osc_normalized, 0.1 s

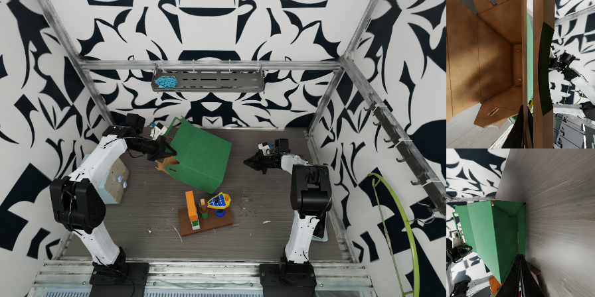R 446 -174 103, 30 82 -49, -18 -45 -87, 0. L 397 134 231, 18 -74 -64, -6 -66 75, 2. Camera -114 -63 914, 62 0 -78, 1 -100 1

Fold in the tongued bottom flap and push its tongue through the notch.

[0.000, 0.000, 0.000, 0.000, 0.000, 0.000, 1.00, -0.018, 0.043, 0.046, 0.108, -0.027, -0.020, 1.00]
